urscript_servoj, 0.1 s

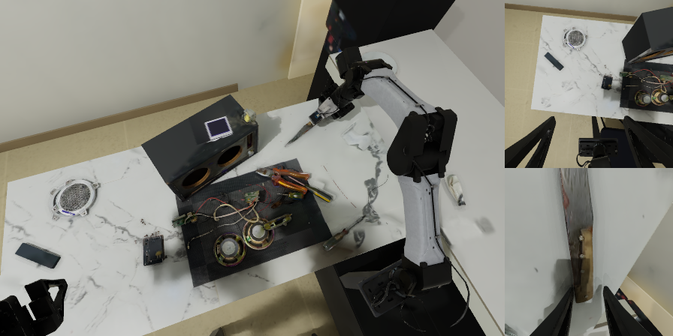R joints -13 148 131 -58 -8 -117, 548 -411 19, 28 8 -96, 92 25 29, 42. L joints 14 78 98 -84 6 12, 278 359 308, 46 1 -89, 0 -100 -1, 95. Camera 171 40 720, 37 -17 -91, -41 -91 0
servoj([-0.2277, 2.5748, 2.2831, -1.0183, -0.1417, -2.0436]) # right
rq_move(141) # right
servoj([0.2369, 1.3580, 1.7161, -1.4630, 0.0997, 0.2073]) # left
rq_move(0) # left

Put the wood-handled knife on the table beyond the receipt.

servoj([-0.2256, 2.5242, 2.2801, -1.0645, -0.1305, -2.0287]) # right
rq_move(137) # right
